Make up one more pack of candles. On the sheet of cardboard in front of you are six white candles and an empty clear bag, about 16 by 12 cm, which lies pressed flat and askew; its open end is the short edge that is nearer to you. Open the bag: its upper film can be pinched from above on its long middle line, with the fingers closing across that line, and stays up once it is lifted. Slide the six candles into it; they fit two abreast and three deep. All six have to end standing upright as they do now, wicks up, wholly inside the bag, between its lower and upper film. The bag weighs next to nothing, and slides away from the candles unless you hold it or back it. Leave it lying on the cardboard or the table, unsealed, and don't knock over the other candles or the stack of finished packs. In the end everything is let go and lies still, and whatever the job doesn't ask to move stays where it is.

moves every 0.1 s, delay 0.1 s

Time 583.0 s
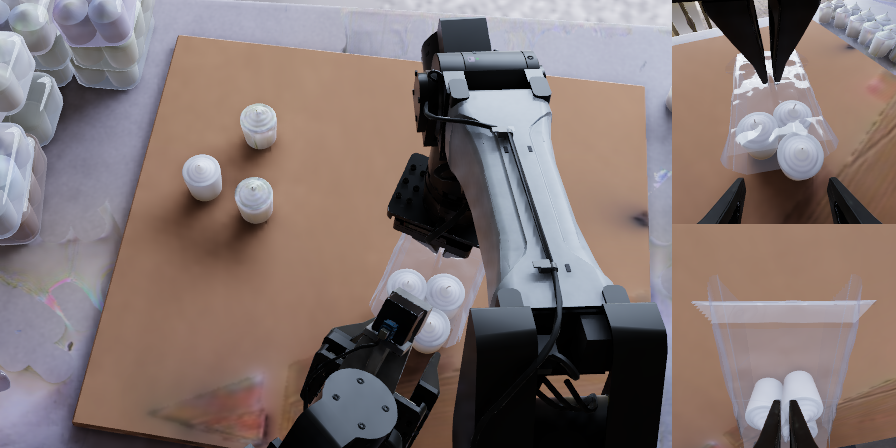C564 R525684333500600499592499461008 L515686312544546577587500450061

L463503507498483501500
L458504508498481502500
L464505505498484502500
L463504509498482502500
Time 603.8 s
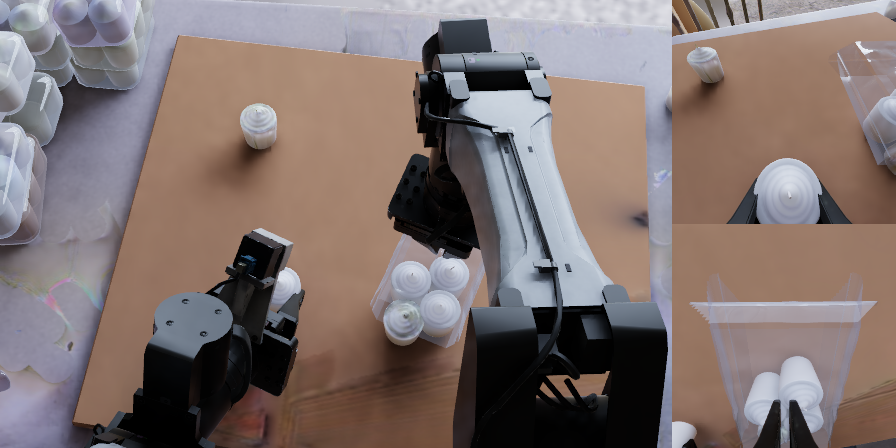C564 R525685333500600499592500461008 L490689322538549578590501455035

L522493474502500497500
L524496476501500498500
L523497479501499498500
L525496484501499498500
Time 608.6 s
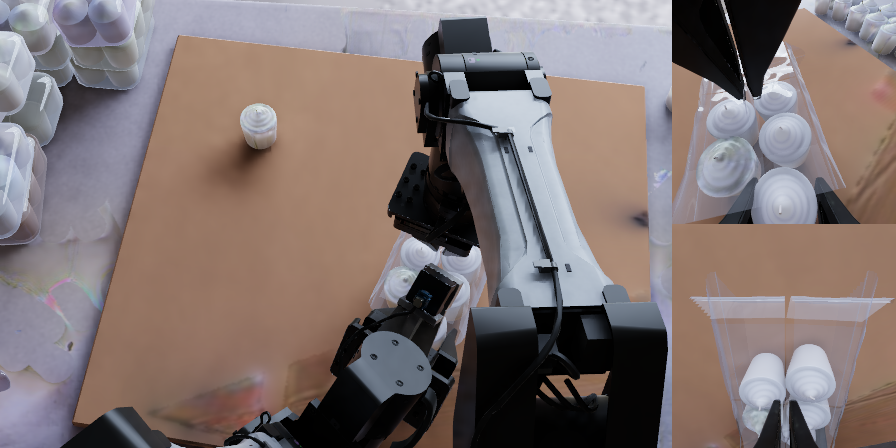C564 R526685333500600500592500460008 L524693318547552571584500445042

R500499498 L494498492
R500499498 L489495484501499499500
R500499498 L481492476502499499520
L476490472503499499520
L470492484502499499510
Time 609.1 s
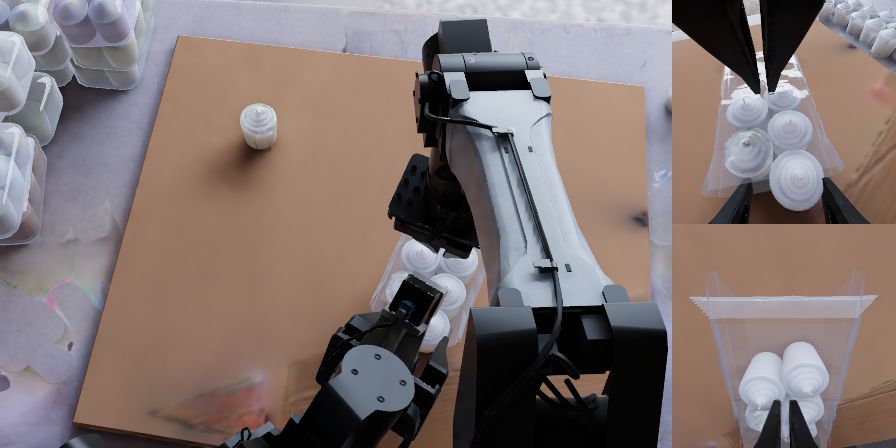C564 R526685333500600499592499460008 L519690315546549574585500447056

L464494496
L464498504499499500500
L465502508499501502500
L469506507497504503500
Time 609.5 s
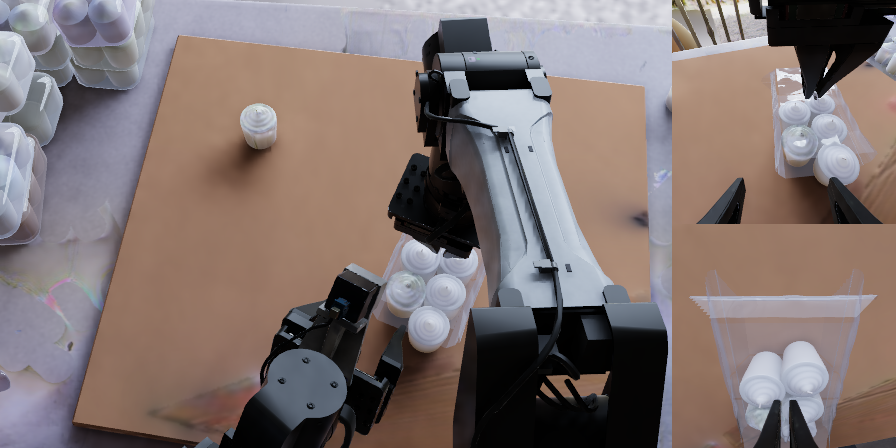C564 R526684333500600499592499460008 L506683318543542580589499453062

L469508508497504503500
L476508513496505502500
L484509518496506502500
L489509524496506502500
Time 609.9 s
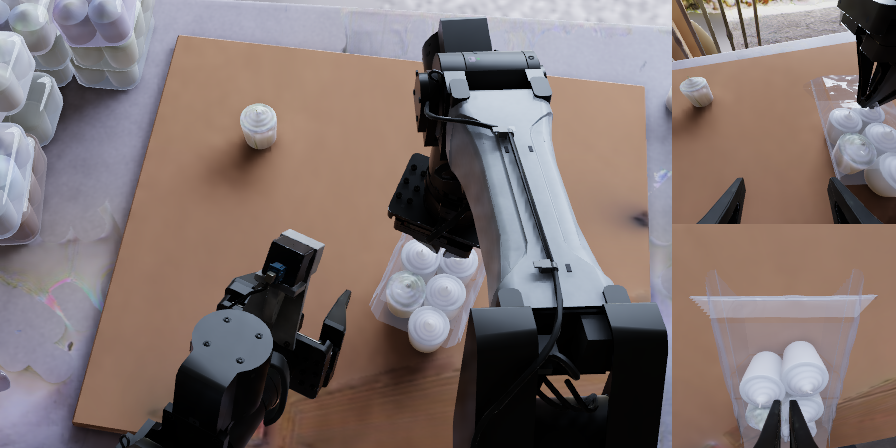C564 R526684333500600499592499460008 L494682326538542582591500458062

L492508529496506502500
L492507530496505501500
L493508531496505501500
L493510531495504501500
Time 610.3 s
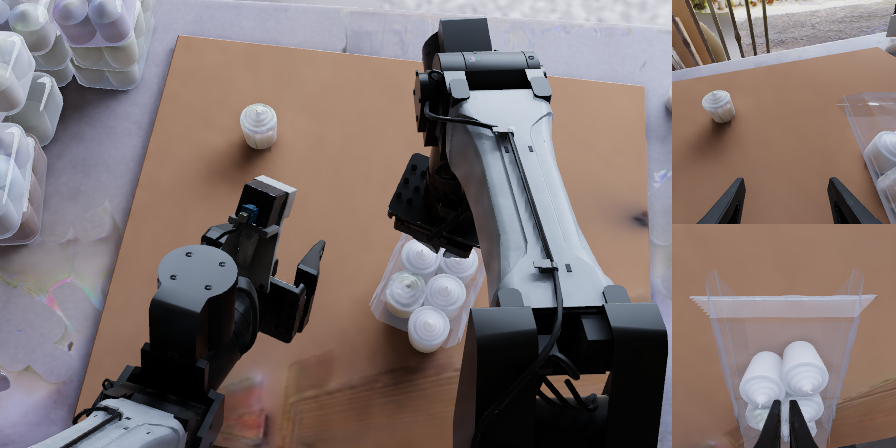C564 R526684333500600499592499460008 L488681339537542583591500459062

L492513531494504501500
L492513530494504501500
L491514530494503501500
L492515529494503501500
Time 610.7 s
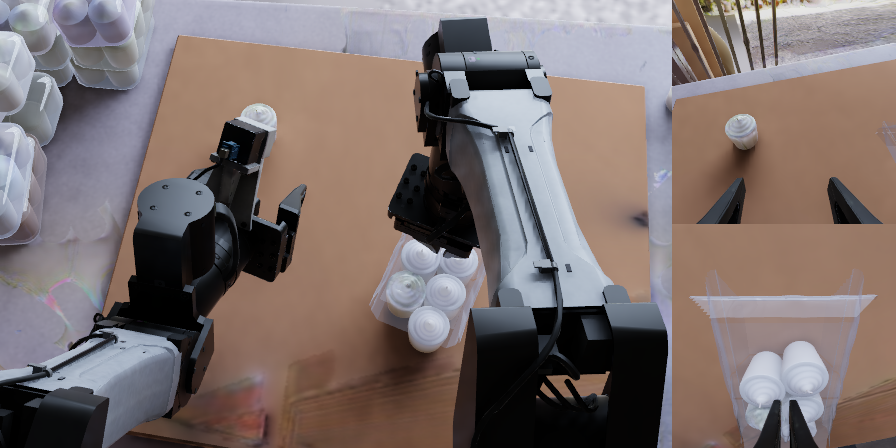C564 R526684333500600499592499460008 L483680353535541584592501462062

L492516527493503500500
L496516517493504500500
L498516512493504500500
L501517509493504500500
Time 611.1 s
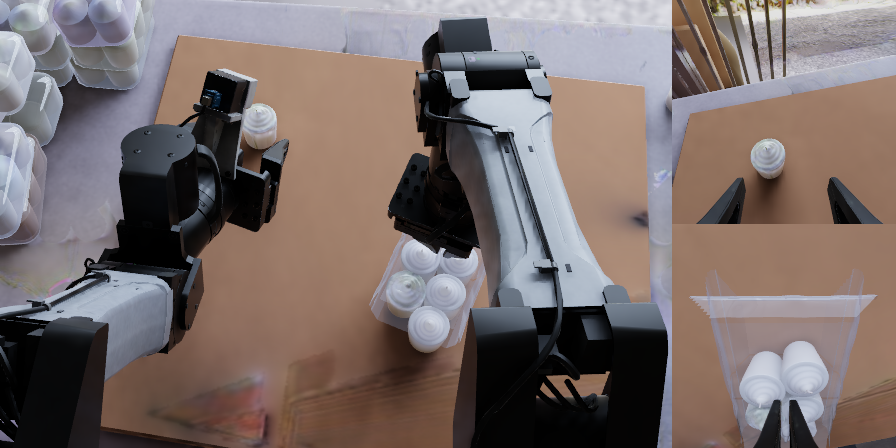C564 R526684333500600499592499460008 L480680363533541585593501463062

L501518510493504500500
L500517508493503500500
L501517505493503500500
L502517503493504500500
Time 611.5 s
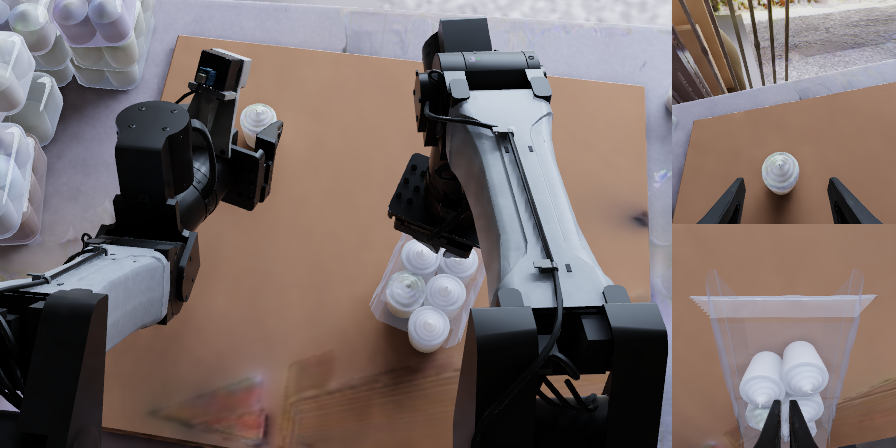C564 R526684333500600499592499460008 L478680369532542585593501464062

L502517502494504500500
L502518502494504500500
L503517502494503500500
L503516502494504500500
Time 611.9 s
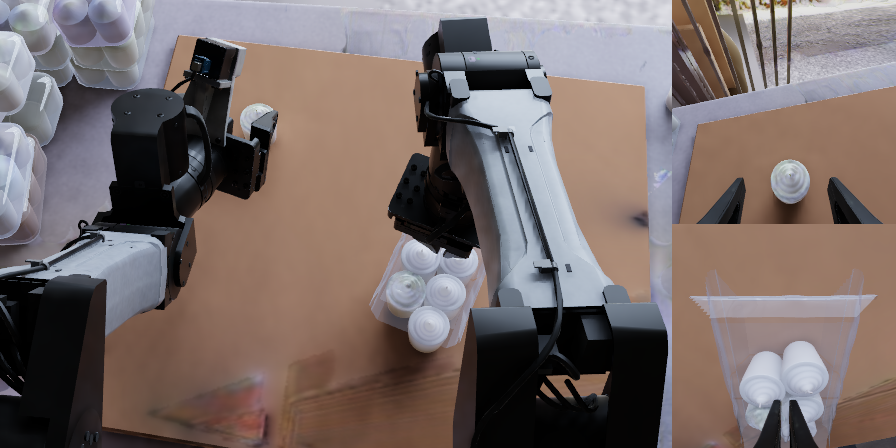C564 R526684333500600499592499460008 L477681371532542585593501464062

L504515499494504500500
L505516496494504500500
L506517494493504499500
L507518494493504499500
